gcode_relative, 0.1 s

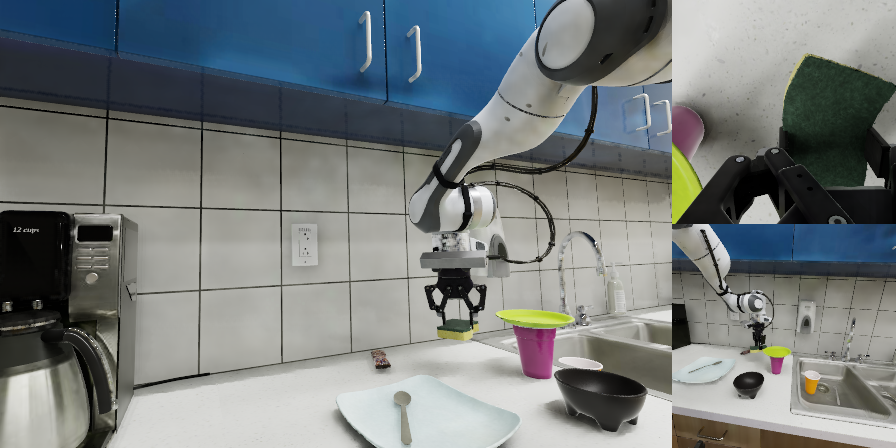R 670 -94 238, -3 -2 -100, 68 73 -3, 57. Camera 14 457 417, 93 -35 8, -35 -94 -2

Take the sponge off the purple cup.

G91 G1 X0.3 Y0.7 Z-6.2 A0.0 B0.1 C-0.6 S18.2
